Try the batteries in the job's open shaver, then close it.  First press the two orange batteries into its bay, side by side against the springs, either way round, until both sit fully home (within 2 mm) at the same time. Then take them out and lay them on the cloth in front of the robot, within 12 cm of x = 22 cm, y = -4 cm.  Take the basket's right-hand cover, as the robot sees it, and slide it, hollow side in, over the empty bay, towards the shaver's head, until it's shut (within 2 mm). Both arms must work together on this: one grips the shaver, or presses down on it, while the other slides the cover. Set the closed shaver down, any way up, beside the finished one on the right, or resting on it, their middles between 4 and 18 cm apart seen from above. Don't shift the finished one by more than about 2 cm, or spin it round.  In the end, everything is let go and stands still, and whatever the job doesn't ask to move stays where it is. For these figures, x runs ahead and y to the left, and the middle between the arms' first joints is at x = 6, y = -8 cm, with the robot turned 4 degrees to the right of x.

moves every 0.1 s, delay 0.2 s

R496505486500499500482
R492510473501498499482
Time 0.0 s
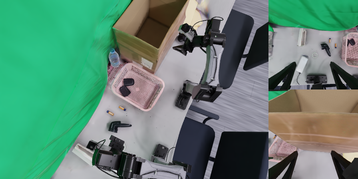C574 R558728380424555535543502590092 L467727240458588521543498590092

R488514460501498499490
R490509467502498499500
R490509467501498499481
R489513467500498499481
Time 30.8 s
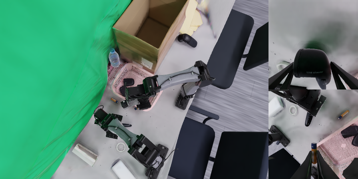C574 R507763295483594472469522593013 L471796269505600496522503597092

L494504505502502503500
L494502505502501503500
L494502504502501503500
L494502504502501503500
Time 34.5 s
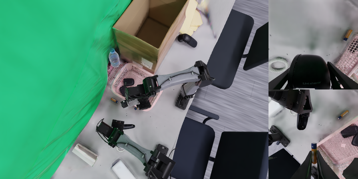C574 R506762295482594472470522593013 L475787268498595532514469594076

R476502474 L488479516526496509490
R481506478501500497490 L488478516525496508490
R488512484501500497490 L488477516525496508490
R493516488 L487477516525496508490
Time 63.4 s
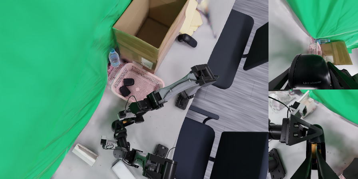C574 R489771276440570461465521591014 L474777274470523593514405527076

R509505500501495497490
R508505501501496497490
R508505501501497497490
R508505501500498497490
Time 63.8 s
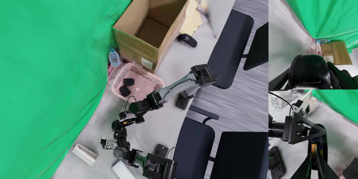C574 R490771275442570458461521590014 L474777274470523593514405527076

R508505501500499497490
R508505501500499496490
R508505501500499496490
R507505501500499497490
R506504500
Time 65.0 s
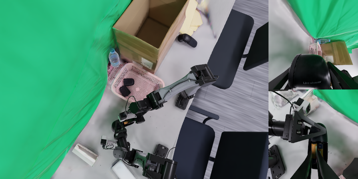C574 R491771275443571458459521589014 L474777274470523593513405528076

R502503501
R501503501
R500502501
R500502501
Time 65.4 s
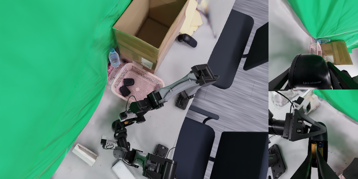C574 R491772275444571457459521589014 L474778274471523593513405528076

R500502501
R500502501
R500502501
R500502501
R500502501
hold
R501502501500500499514
R501502500500500499510
R501502500500500499508
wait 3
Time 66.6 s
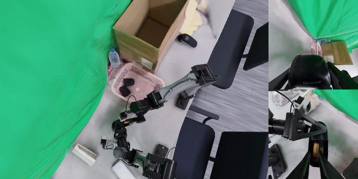C574 R492772275444571457459522589023 L474778274470523593513405528076

R499496502
R499490502
R498488501504500492500
R498487500507498485500
R495487498509498480500
R494488496510497479500 L501502499
R496488496510496478500 L502504499
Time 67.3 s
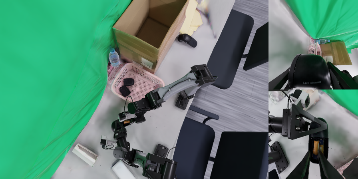C574 R493771276453579460461522590023 L473777274470522593514405527076

R497488497510496477500 L502504499
R499489498510496477500 L502504499
R501490498510496476500 L502504499
R504491498510496475500 L502503499
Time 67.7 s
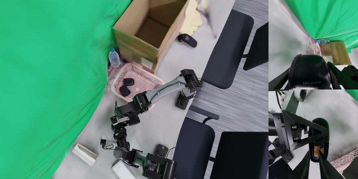C574 R490769275476592468465522591023 L473776274470521593514405527076

R505491498511496475500 L502504499
R509493500507518477477 L502503499
R513495501505541479477 L501502500
R513495501505560481492 L501501500
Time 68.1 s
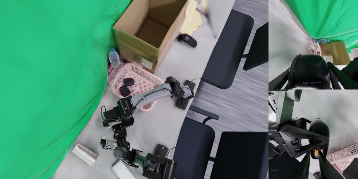C574 R487767273498597477469521593016 L473777274470522593514405527076

R504494498505571484500
R497494495505576487500
R495497495505579487500
R494497495505581487500
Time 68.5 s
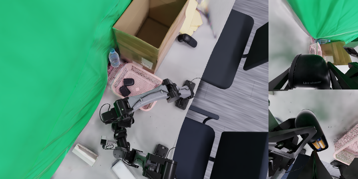C574 R491766274508598481523517596000 L474777274470523593513405528076

R493497495505582487500
R493498495504560491500
R493498496502538496500
R493498496501520499500
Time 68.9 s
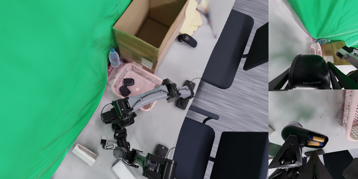C574 R491766274508598481583504556000 L474778274470523593513405528076

R493498497500511501500
R493498497500507502500
R493498497500504502500
R493498497500502503500
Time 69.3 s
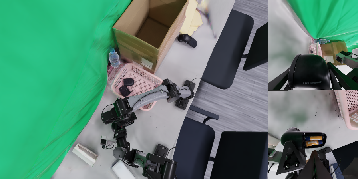C574 R491766273508598481593500536000 L474778274470523593513405528076

R493498497500501503500
R494499497
R494499498
R496501499
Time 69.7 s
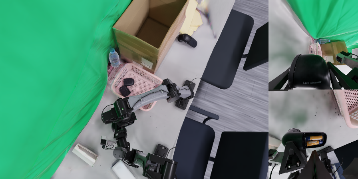C574 R490765273507598481594500533000 L474777274470523593513405528076

R497502500
hold
hold
hold
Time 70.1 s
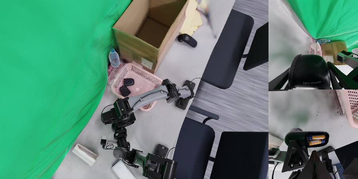C574 R489765272505598480594501533000 L474777274470523593513405528076

hold
R498503504500499505500
R496505507499499510500
R495506510499500514500
R490494511497500520500
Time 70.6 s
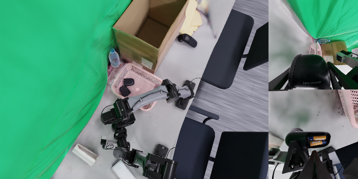C574 R489768272505598481594501533000 L474777274470523593513405528076

R488494510498500518500 L500497501
R487498507499499514500 L500497501
R489501505500500510500 L500497501
R491504504501500508500 L500497501
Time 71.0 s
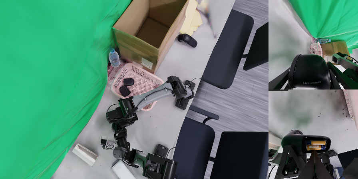C574 R490770273496597478594511533000 L474778274470524593513405528076

R494506502502500507500 L501497501
R496508501502500505500 L502497501
R497512501502501504500 L502497501
R499516502503501503500 L502497502
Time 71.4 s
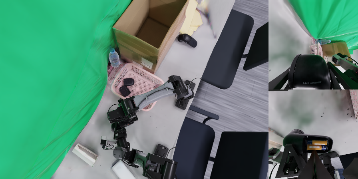C574 R489771272492597476593516533000 L473778274469524592512405529076

R500520502503502503500 L502497502
R501525501503502502500 L502497502
R501530501504502501500 L501496502
R501535499504501500500 L500495502
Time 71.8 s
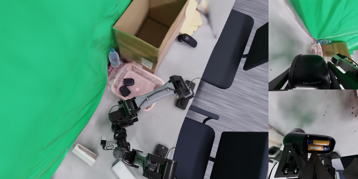C574 R489772271489596475592519534000 L473779273468524592512405529076

R501537499504501499500 L500494502
R502539499504501498500 L501493503
R503537499505501497500 L501492504502502501490
R504536500505501496500 L502491505503503502490
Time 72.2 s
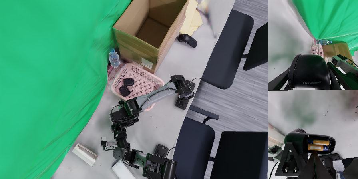C574 R489773270486596474592522533000 L473780272467526591511406531076

R504531502505501496500 L502489505503504502490
R504526503504500496500 L502489505503504503490
R503515508504500496500 L502489506503504503490
R502504512504500496500 L502489506503504503490
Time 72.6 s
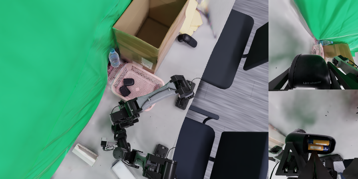C574 R488773270485596475592523532000 L473781272467527590510406532076

R503493515505500494500 L502489505503504503490
R503484518505500494500 L501491505503503502490
R505487520504500496515 L500497502
R509491524503500498515 L498505498498498499490
R511496527502501501533 L496511495496495497490
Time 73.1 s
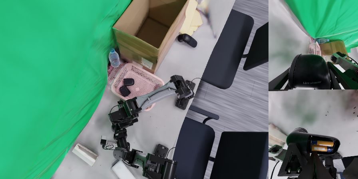C574 R488769270486596475592522533001 L474776274472520594515404525076

R509497528501502504523 L496511495496495498490
R506497527501503506512 L496510495496496498490
R500498524501503507508 L496510495497496498490
R497500520501502507508 L497509496497496497490
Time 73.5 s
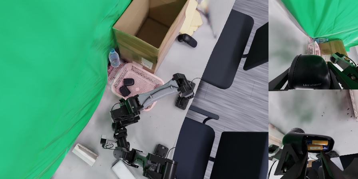C574 R491768273487596475592521533036 L474775275472520594516404525076

R496502517501502506505 L498508497498497498490
R495503515501502505500 L499506498
R496501514502502504500 L500503498
R498500514502502503500 L502502500
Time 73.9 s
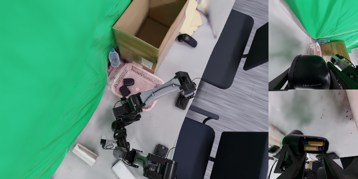C574 R491770275484595474592524532043 L473777274470522593514405527076

R499499514502502503500 L503501500
R499499514502502503500 L503501500
R499499514502502503500 L502501500
R499498514502502503500 L503500501
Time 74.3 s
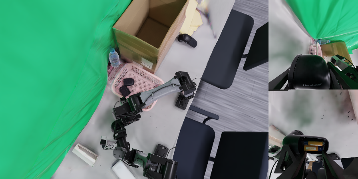C574 R491771275484595474591525532043 L473777274469523592513405528076

R498498514502502502500 L502500501
R498498512502502501500 L502499501
R499498505
R502497497
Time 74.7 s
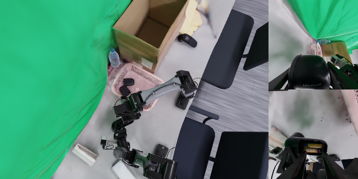C574 R490771278482595475592526531043 L473777274469523592513405528076

R503496494
R503496494 L500503499
R502496495 L500503499
R502496495 L500503499
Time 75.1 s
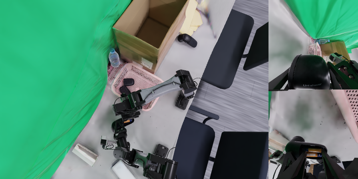C574 R490771280481595477592526530043 L474777274470522593514405527076

R501496495 L500503500
R501496495 L500503500
R501497496 L500503500
R501498496 L500502499
R501498497
R500498498
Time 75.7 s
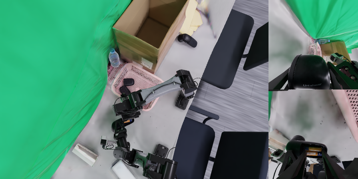C574 R490771280480595477592526530043 L474777274470522593514405527076

R500498499
hold
hold
R499493500501496499486
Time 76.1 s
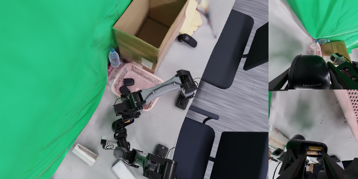C574 R490771279481595476591526531043 L474777274470522593514405527076

R498487501502492498486
R497488499502493497482
R498499498503495495490
R501515498504497491485
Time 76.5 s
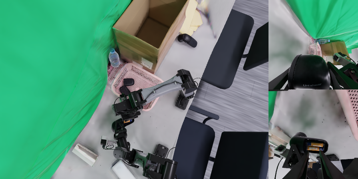C574 R489765279479594475589529534028 L474777274470522593514405527076

R500522497505498489490
R499521495504498490490
R498518495504499491495
R499519496503499492493
